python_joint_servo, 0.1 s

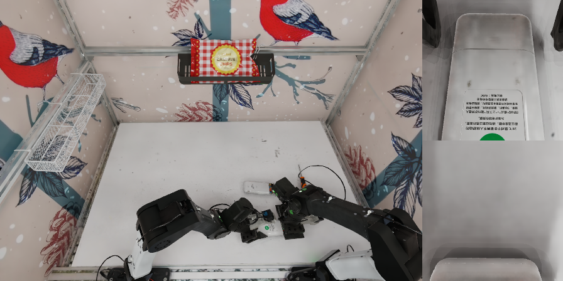R joints 29 79 38 -49 1 114, 170 -214 22, 0 -1 -100, -100 -8 0, 77. L joints -63 113 47 27 18 13, 164 -127 17, 6 -79 -60, -100 -9 2, 54. Camera -126 70 885, 64 -1 -77, -1 -100 0
right.servo_j([0.513, 1.382, 0.658, -0.848, 0.017, 1.995])
right.gripper.move(0.077)
left.servo_j([-1.093, 1.975, 0.825, 0.468, 0.320, 0.221])
left.gripper.move(0.054)

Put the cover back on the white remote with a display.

right.servo_j([0.437, 1.239, 0.704, -0.968, -0.036, 1.800])
right.gripper.move(0.081)
left.servo_j([-1.093, 1.975, 0.825, 0.468, 0.319, 0.222])
left.gripper.move(0.042)
